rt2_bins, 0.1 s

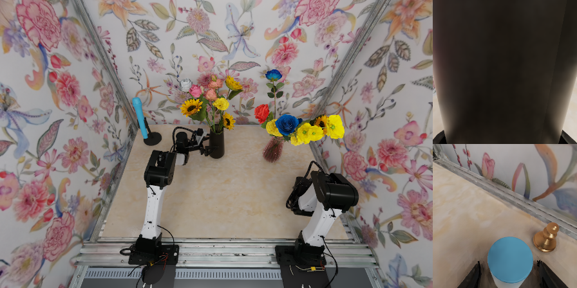R 322 -452 12, 60 -71 -37, -76 -65 1, 58. L 530 62 111, 27 -96 -1, -96 -27 3, 86. Camera -117 55 881, 63 -1 -77, 0 -100 1

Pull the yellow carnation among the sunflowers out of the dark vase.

0 124 131 134 128 129 128 96 128 128 128 128 128 128 35
